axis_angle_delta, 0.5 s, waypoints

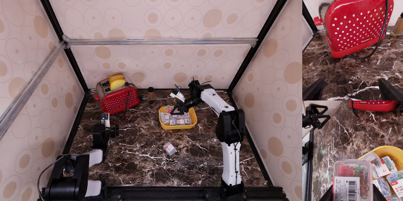R 423 -76 153, -8 78 -62, 81 -31 -49, 49. L 363 306 112, 92 1 -38, 0 -100 -5, 89. Camera -123 64 895, 65 -1 -76, 0 -100 0

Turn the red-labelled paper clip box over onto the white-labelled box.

right position: -4.2 2.0 5.6; rotation: 0.60 0.66 -0.46 31.3; gripper: 3.8
left position: -3.0 -10.1 5.3; rotation: -0.39 -0.28 -0.88 30.9; gripper: 8.8
